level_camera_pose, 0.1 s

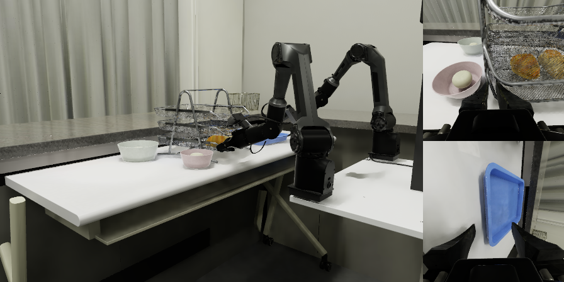R 350 223 1585, -60 65 47, -45 -76 48, 68. L 37 240 1216, -78 39 49, 53 0 85, 17. Camera 301, 0 18 98, 100 0 0
R587556646440565547455424548068 L509560554422539549553500585017

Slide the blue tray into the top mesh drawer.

R586557647440565547455424547033 L509560554422538549553500585037
